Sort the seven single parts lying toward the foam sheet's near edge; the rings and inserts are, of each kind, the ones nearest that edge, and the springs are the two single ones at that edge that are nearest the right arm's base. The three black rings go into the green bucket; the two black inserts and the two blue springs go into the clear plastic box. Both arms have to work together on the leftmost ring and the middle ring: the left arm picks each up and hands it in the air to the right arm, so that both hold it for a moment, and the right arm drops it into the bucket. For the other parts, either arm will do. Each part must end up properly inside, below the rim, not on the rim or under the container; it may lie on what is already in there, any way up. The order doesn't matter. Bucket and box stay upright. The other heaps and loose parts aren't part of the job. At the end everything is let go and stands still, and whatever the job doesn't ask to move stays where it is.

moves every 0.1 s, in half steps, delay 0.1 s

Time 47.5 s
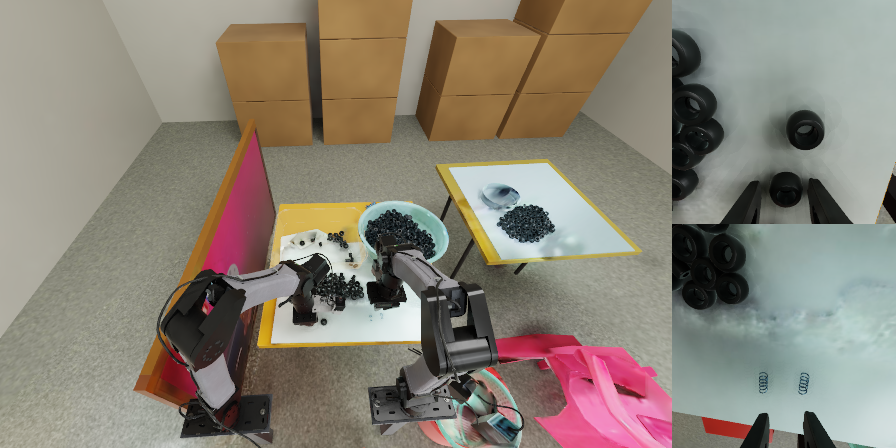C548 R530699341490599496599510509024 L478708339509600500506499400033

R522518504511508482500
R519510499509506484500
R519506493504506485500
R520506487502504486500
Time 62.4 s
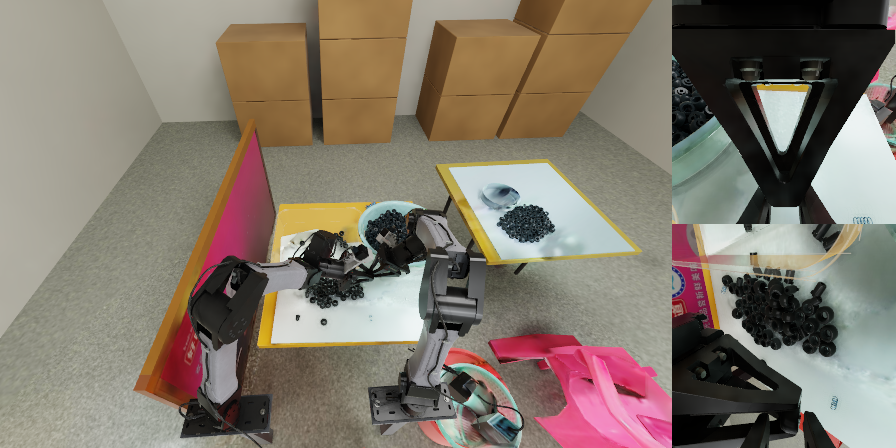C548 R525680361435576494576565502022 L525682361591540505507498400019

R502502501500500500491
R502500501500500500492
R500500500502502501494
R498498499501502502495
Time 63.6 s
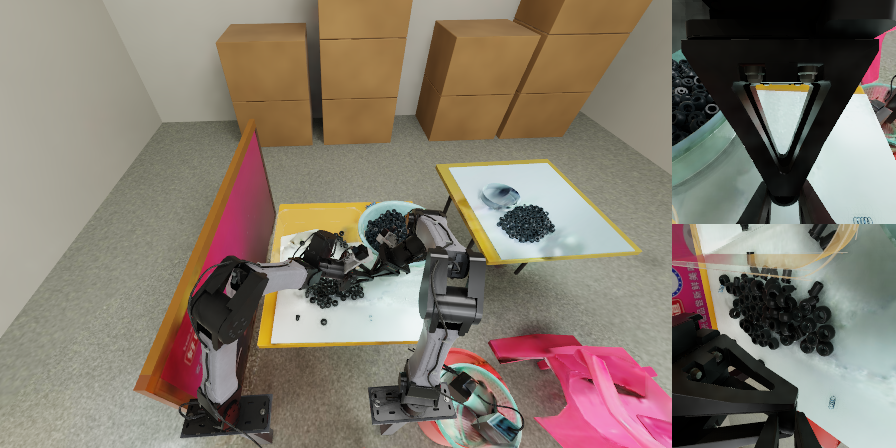C548 R525681361436577494577564502011 L525682361591540505507498400021

L500498500500500500507
hold
hold
hold
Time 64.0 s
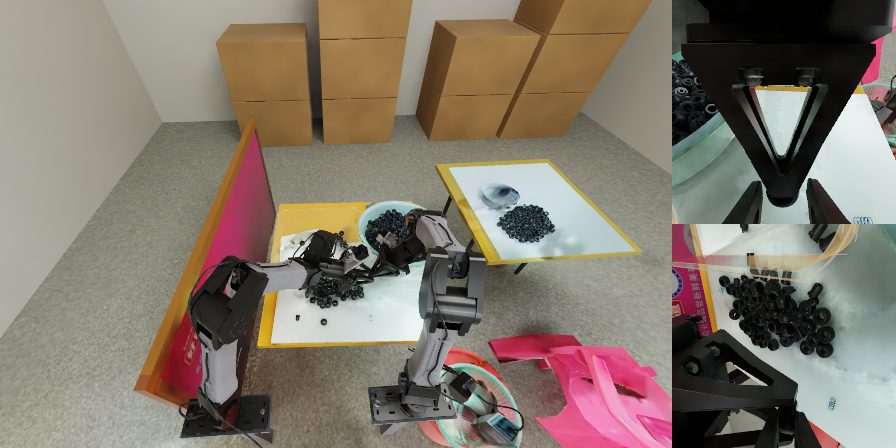C548 R525681361436577495577564502011 L525682361591541505507498400031

L480496499
L458494495
R510486503 L413498478502504523500
R519478507 L369496464501508548500
R537466554503516505500 L344492447505514572500
R556454598506532508500 L336502432506518591500
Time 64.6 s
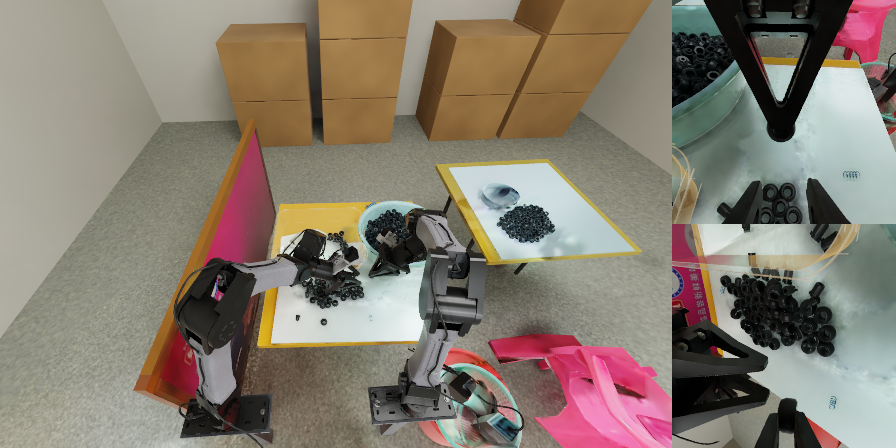C548 R525679362436577496577564502011 L513683360585552504506498400031

R562474645507552512500 L331530421503520604500
R555506664503564518500 L320556407498518613500
R541542677502570521500 L315576404496516619500
R538556693509574521500 L317578411498516620500
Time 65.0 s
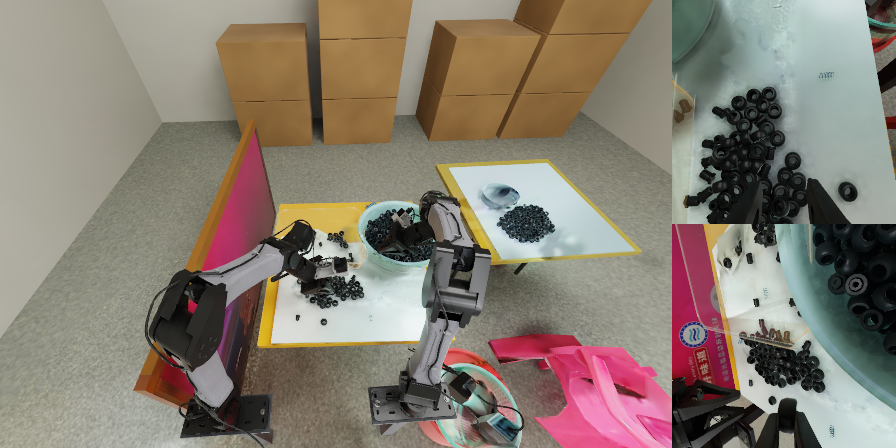C548 R533674381434573516572568489011 L492686352555584502498504400031

R535568674510554515500 L348580425499516601500
R532574650512534509500 L375584435498514582500
R523564604509518505500 L410566457499508556500
R518548569508510500500 L438548475499504535500
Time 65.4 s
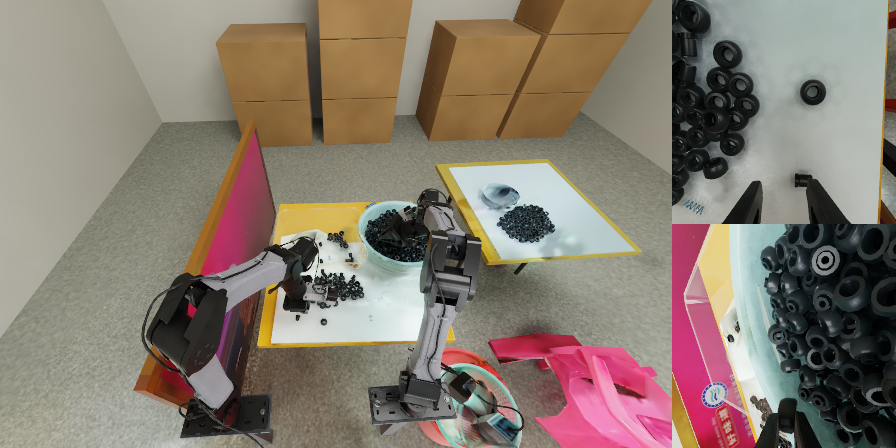C548 R536685401435569532563573472011 L474698342514599499490501401031

R515526545509506498500 L462528488501502521500
R513516535509504498500 L475518491501502513500
R512518530507504498500 L481516493499502510500
R512518526 L484512491497502510500
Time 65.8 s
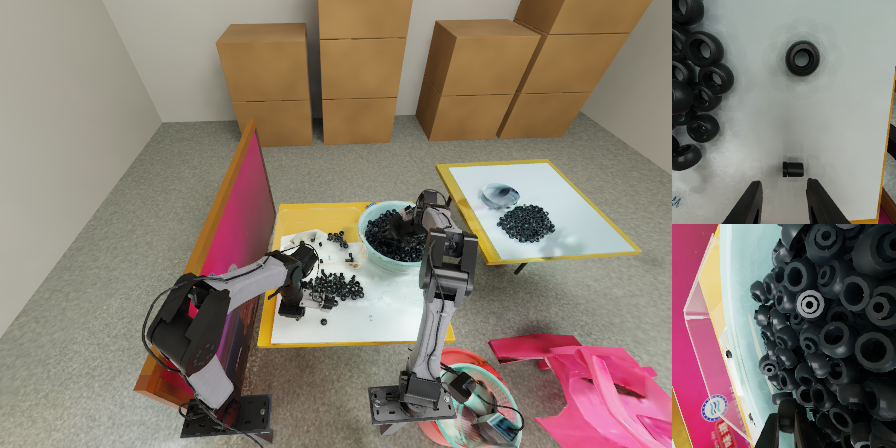C548 R537687405435568535561574472011 L470701341506600500489501401031

R512520524 L484512491497502510500
R511520520 L484512489497500510500
R510520517 L484512489498500508500
R506512514 L488510491496500507500
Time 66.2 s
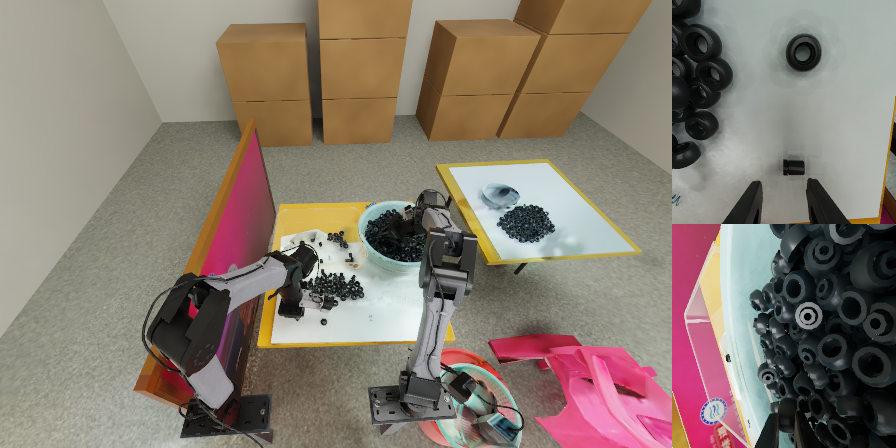C548 R537688406436567536561574472011 L469702341505600501489501401031

R505502512 L493506494
R504496507 L499502498
R503498503
L501496498
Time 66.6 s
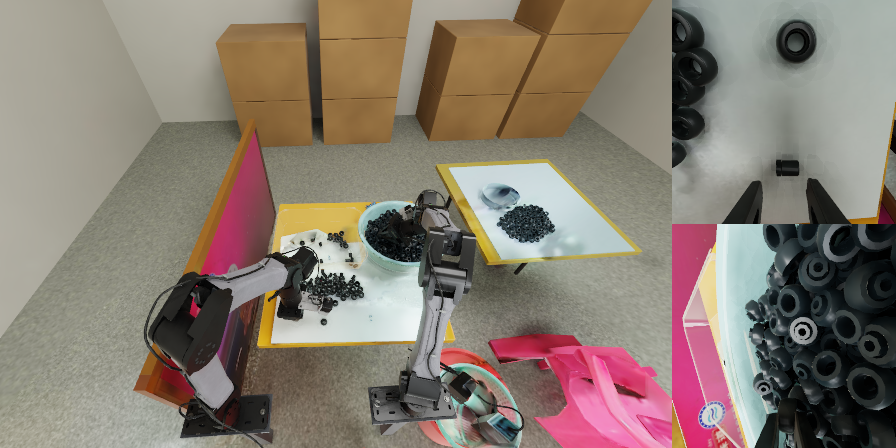C548 R538689408436567537561574473011 L468703340502600499489500401031

L501496498
L501496498
hold
hold
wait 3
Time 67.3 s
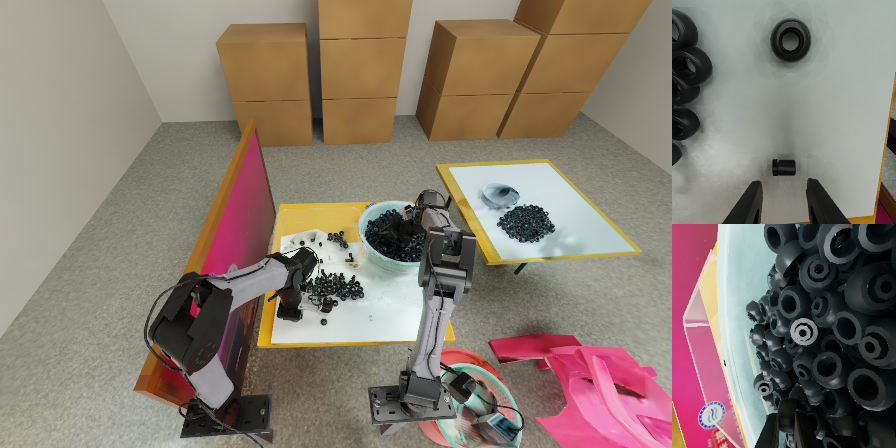C548 R538689408436567537561574473011 L468703340502600499489499401031

L501496502
L503498505
L501498502
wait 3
R501500498498500501514 L504510501
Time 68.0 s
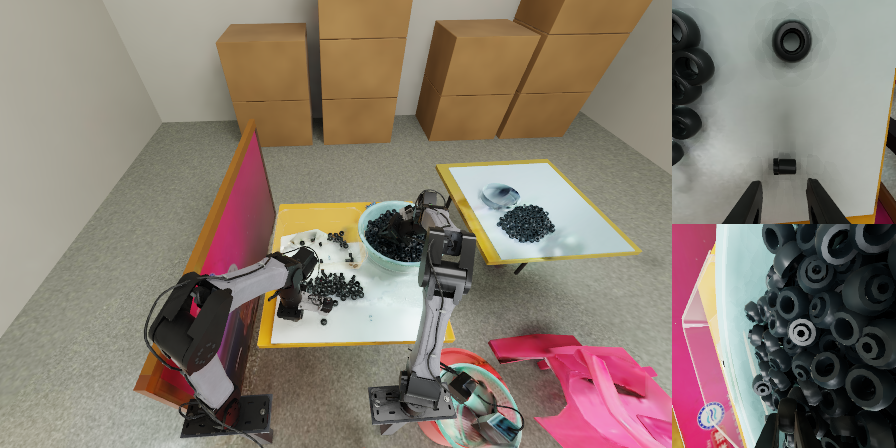C548 R538689408436567537562574473011 L468703340502600499489499401031

R501500498498500501513 L506522500
R513492491498500501508 L506528500
R526484482 L503532503
R526452472496494491500 L501528502
